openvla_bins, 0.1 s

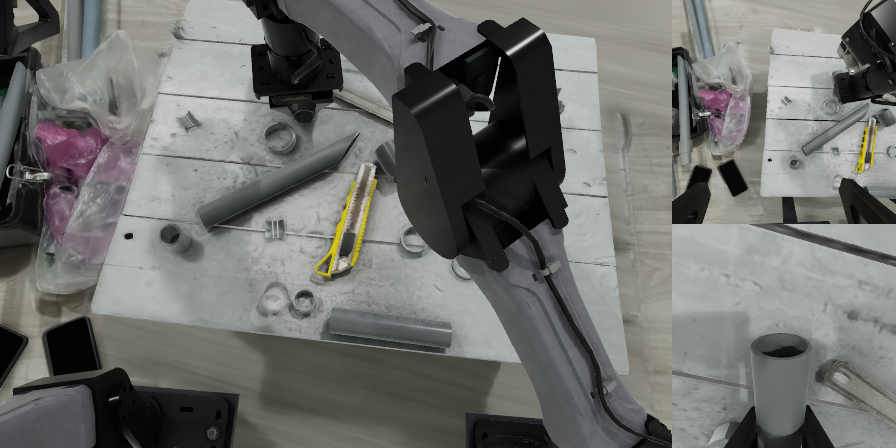R -44 -157 624, 1 27 96, 99 -11 2, 30. L -243 -141 320, 9 -16 98, 100 6 -8, 92. Camera 554, -3 -33 -94

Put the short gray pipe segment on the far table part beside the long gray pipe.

128 128 128 128 128 128 62 128 128 128 128 128 128 255
